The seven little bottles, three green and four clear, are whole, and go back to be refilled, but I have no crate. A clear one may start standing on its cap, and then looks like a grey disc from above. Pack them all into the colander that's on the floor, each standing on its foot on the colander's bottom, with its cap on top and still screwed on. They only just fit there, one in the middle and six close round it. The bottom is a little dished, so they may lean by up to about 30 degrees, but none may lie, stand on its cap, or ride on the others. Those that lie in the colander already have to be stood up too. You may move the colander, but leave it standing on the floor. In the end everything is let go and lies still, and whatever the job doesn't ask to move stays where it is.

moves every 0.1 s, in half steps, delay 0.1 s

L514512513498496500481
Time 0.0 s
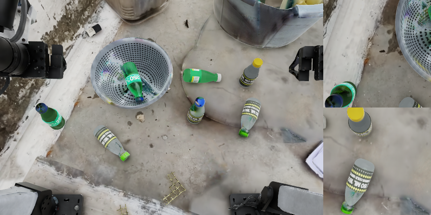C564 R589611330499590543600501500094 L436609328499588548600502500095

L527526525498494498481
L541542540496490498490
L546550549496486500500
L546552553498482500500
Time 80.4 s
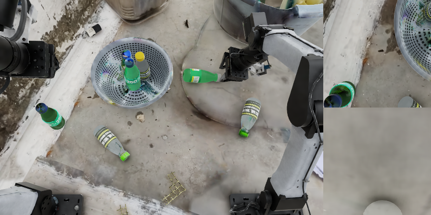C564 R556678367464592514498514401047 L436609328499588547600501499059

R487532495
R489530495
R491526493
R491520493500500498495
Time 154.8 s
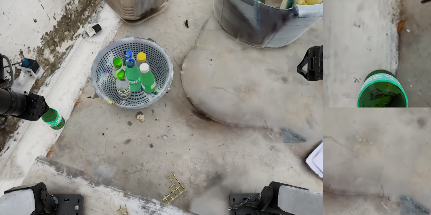C564 R589611330499590543600501500061 L416654322508593535597501477037

L506518499496502498490
L502512498498502498490
L500506500500500500490
L500504498500500500490
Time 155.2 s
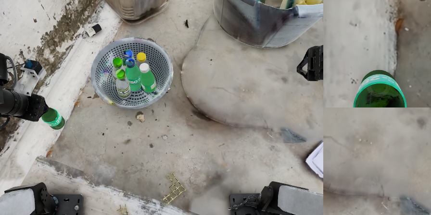C564 R589611330499590543600501500061 L417655322508594533597500476025

L502504498500500500490
L502504498500500500495
L500504498500500500495
L500504498500500500495
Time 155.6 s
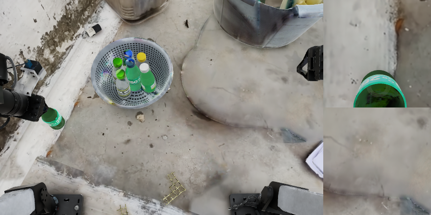C564 R589611330499590543600501500061 L417655322508594534597500476024

L500504498500500500505
L500504498
L500504498
L500504498
L500504498
L500504498
L500504498
L500480498
L502458498
L506430501500502500500
L513406505502504500500
L529406509502510498500
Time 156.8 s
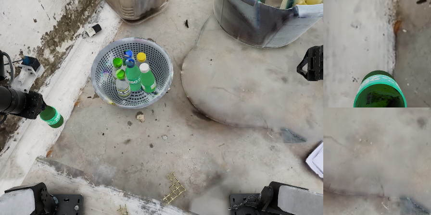C564 R589611330499590543600501500061 L417648324508593535597501474024

L543416503498514496500
L555430504495516494500
L561434505495516494500
L567436506497518494500
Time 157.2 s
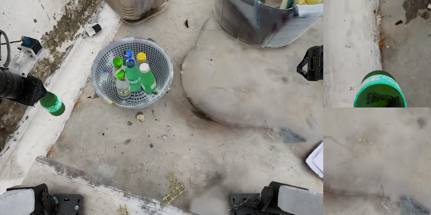C564 R589611330499590543600501500061 L424637327511593536594501466024

L569436506499518494500
L571440506499518494500
L571442506499520494500
L575446508499520494500
